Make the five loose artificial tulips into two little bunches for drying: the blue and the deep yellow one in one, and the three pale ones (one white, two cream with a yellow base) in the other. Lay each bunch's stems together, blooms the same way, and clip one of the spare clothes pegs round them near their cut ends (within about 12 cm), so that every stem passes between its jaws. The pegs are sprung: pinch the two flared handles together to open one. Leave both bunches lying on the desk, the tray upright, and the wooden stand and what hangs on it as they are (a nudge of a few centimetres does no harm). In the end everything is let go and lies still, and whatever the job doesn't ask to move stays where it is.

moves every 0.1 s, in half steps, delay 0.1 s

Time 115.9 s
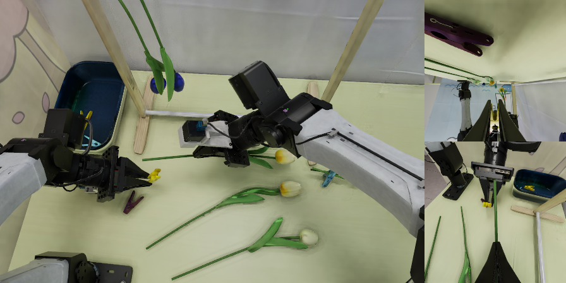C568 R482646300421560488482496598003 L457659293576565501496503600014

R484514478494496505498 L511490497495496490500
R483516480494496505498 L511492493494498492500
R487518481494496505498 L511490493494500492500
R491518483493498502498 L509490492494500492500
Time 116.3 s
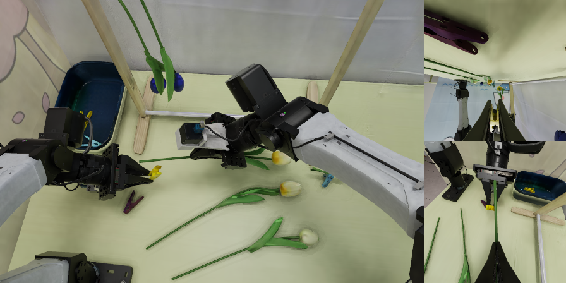C568 R481646299421560488481495598003 L458659294577564502495503600014

R493518483493498502498 L509490492494500492500
R495516484493498502498 L509490492494500492500
R495518484493496502498 L509490492494500492500
R495516484494496500498 L509490492494500492500
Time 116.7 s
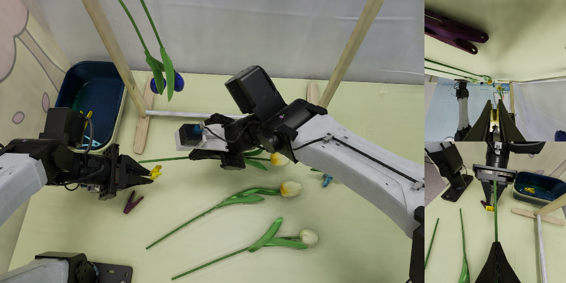C568 R480647299420559488482495598003 L458659294577564502495503600014

R495514484494496500498 L509490492496500493500
R496514484494496500498 L506490494496500493500
R496514484494496500498 L506494494495500494500
R496514484494496500498 L504494495
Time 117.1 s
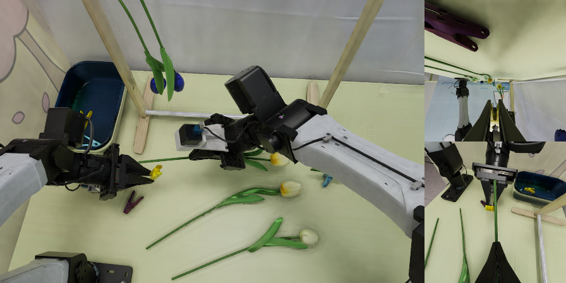C568 R480647299420559488482495598003 L459658293578562502495504600014

R496514484494496500498 L502496494
R495514484494496500498 L502496494
R496512484494496500498 L502496494
R498508487495498503498 L502496494
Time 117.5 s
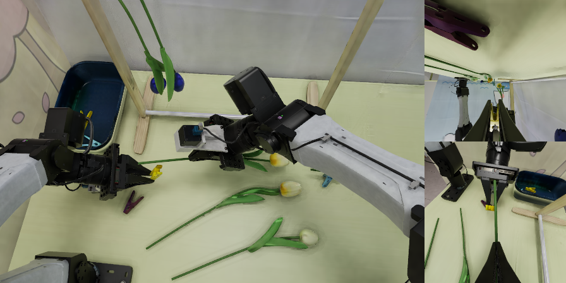C568 R480648299421559487481496598003 L459658293578562502495504600014

R499506489 L502496494
R499506491 L502496494
R498500493 L502498494
R498498493
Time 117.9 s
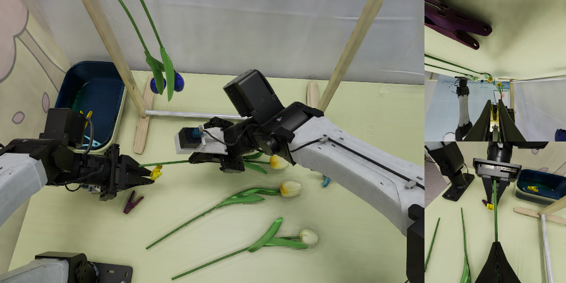C568 R480649298421559487481497598003 L459658293579562501495505600014

R498500493
R498500493
R498500493
R498500493
R498500493
R500500494
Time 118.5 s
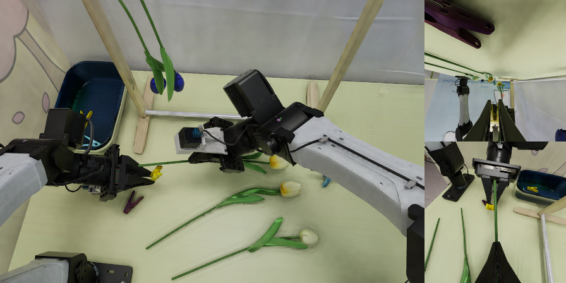C568 R480649298420559486481497598003 L459658293579561501495506600014

R499498496
R499498498
hold
hold
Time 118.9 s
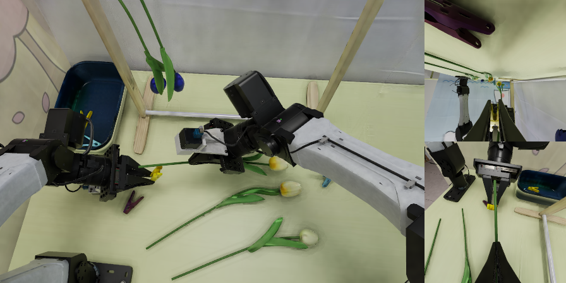C568 R480649298420558486481498598003 L459658293579561501495506600014

R497500495501496502498
R497502491503492503498
R499502491503492503498
R498502493501494502498
R499512498500496500498
R501524498497496497498
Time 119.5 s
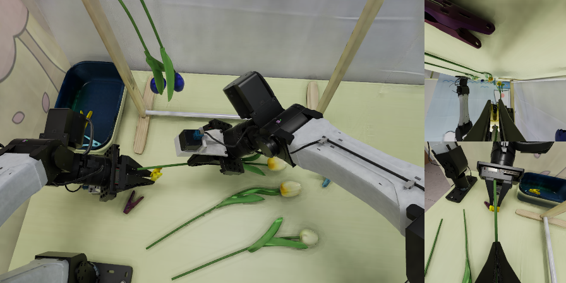C568 R479648297419557484479497598003 L459658293579561501495506600014

R501532498497498497498
R501532498497498495498
R502524501497498497498
R499520502
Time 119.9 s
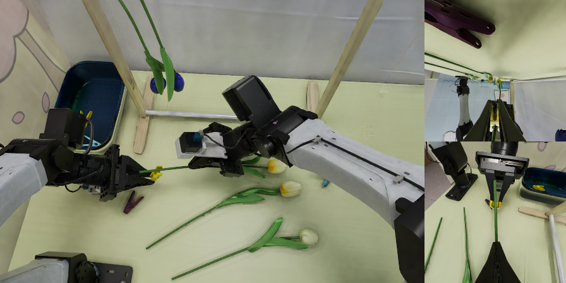C568 R479653296421558482478501598003 L459658293579561501495506600014

R499520502497498497498
R501520502
R499516502
R499508502
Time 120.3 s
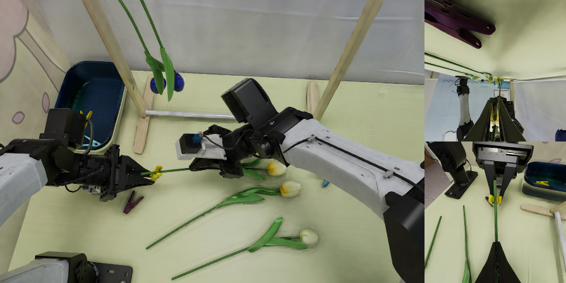C568 R479656296422559480478503598003 L459658293579561501495506600014

R501504502
hold
hold
hold
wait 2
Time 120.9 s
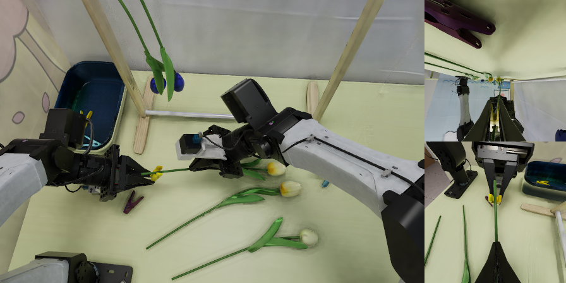C568 R479656296421559480478503597003 L459658293579561501495506600014

hold
hold
hold
hold
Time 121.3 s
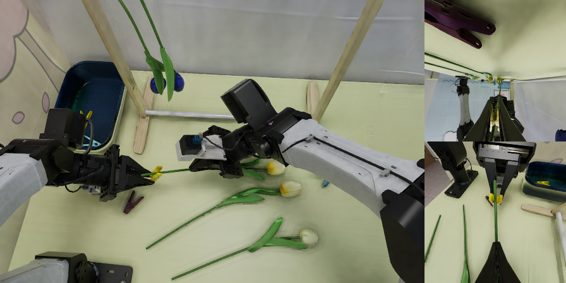C568 R479656296421559480477502597003 L459658293579561501495506600014

R501500502499500498514
R500500500499500498514
R500500500499500498510
R499496504
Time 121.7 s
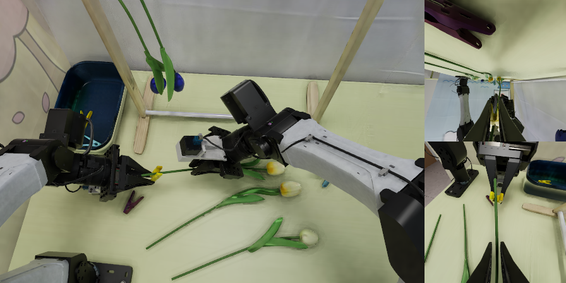C568 R479657296422559479477503597015 L459658293579561501495506600014

R499494504
R499494504
R507462504
R513432506
R522398505
R527370502
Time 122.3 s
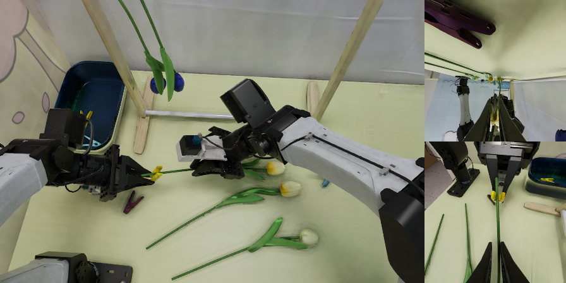C568 R480654296423560478476506597015 L459658293579561501495506600014

R514400475511496491509
R497442447515490477510
R486494429516486463510
R480522423518484453505
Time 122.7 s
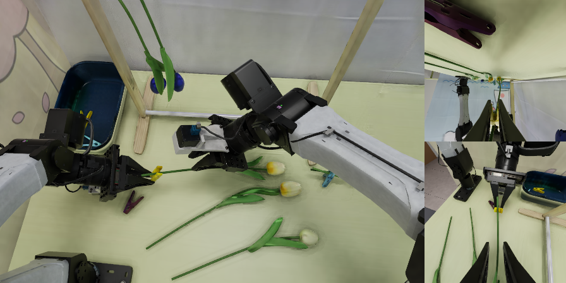C568 R480645291428565478472502596027 L459658293579561501495506600014

R485528439521484452500
R490532457523486451500
R492542464524488449500
R497548461523488446500
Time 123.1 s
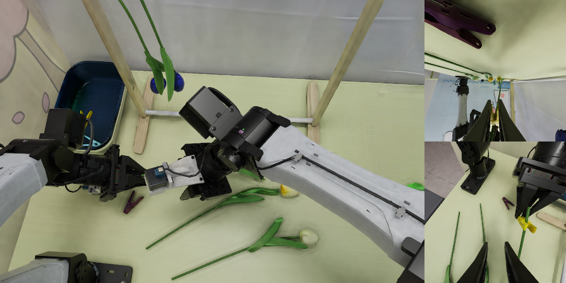C568 R474649281445581477461500592029 L459658293579561501495506600014

R501546456523486446500
R502540461522488450500
R508528473519492460500
R515526486516496469500
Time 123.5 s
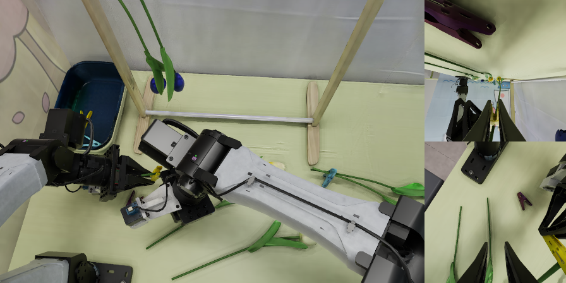C568 R471656272467592480452502588029 L459658293579561501495506600014

R518524495513500477500
R515522500511502485500
R509522499509502486500
R507524496506502487500
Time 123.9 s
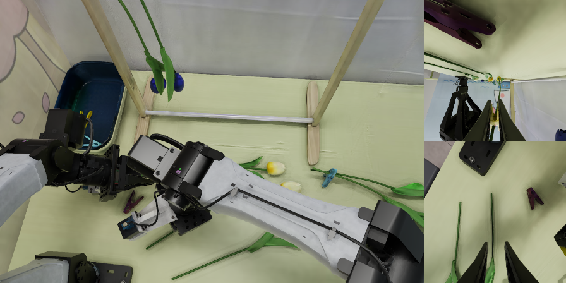C568 R472659271473595483451502587029 L459658293579561501495506600014

R507526496505502489500
R506522495505502489500
R506520495507502492500
R505518497507502492500
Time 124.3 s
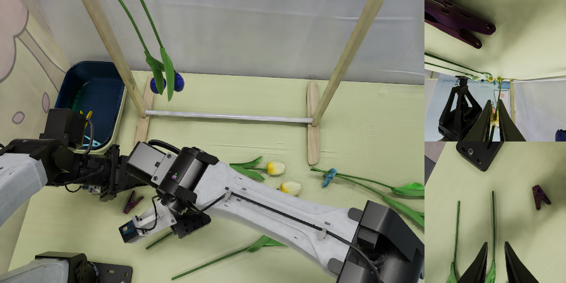C568 R472663270476596483451503587029 L459658293579561501495506600014

R505514497506502494500
R506510502504502493500
R506508502504504493500
R506506502504504493500
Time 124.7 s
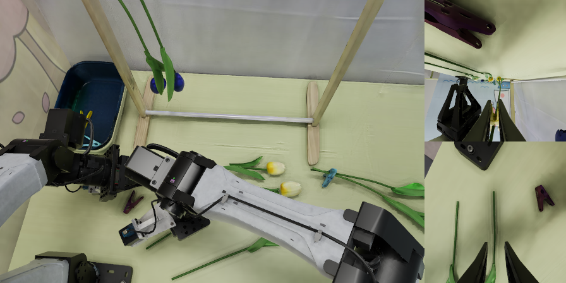C568 R472664270477596484450503587029 L459658293579561501495506600014

R506504502504504493500
R506502502504502495500
R506500502504502495500
R506500500504502495500
R506500500504502495500
R506500500504502495500
R506500500504502495500
R506500500504502495500
R506500500504502495500
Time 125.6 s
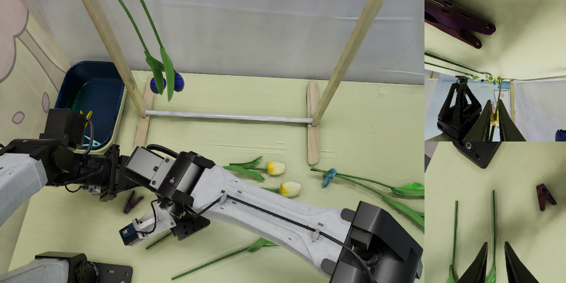C568 R472664270478596484451503587029 L459658293579561501495506600014

R504500499
R504500499
R504498501
R504498499
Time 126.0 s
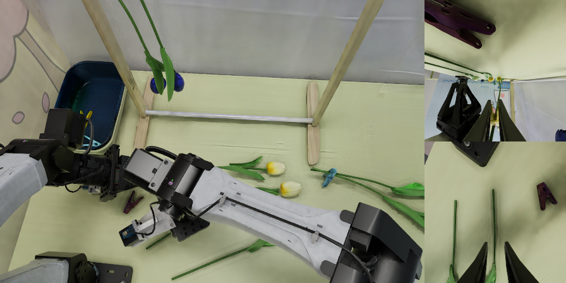C568 R472665270479597486451502587029 L459658293579561501495506600014

R504498499
hold
hold
hold
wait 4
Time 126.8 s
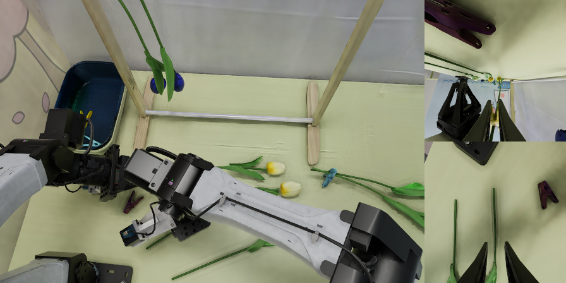C568 R473665270480597486451503587029 L459658293579561501495506600014

hold
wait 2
R509518505
R516534509
R522544511
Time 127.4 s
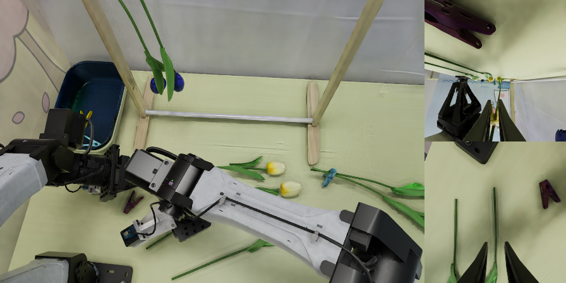C568 R474667269481597485451504587029 L459658293579561501495506600014

R518536516503502505500
R504516520504502507500
R500510521505500510500
R494504519505500510500
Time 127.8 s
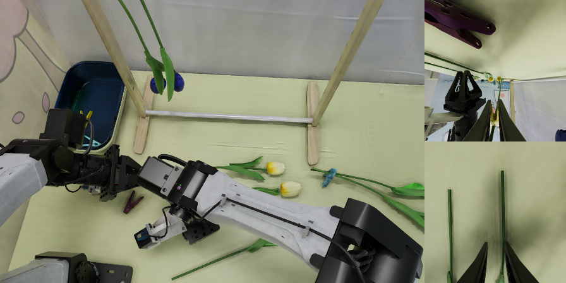C568 R477673269483597484452506588029 L459658293579561501495506600014

R499510516504500507500
R501510517504500507500
R502512515504500507500
R504514516505498506500
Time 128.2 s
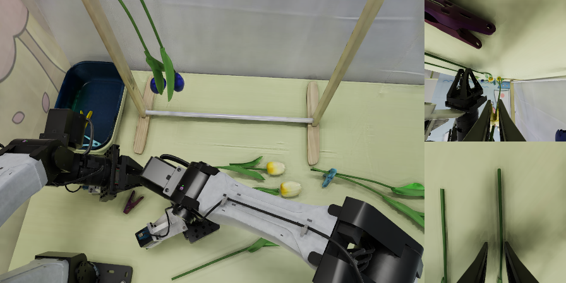C568 R477675269482597485453505588029 L459658293579561501495506600014

R502512515503498505500
R500506515502498507500
R500506515503500505500
R500506513
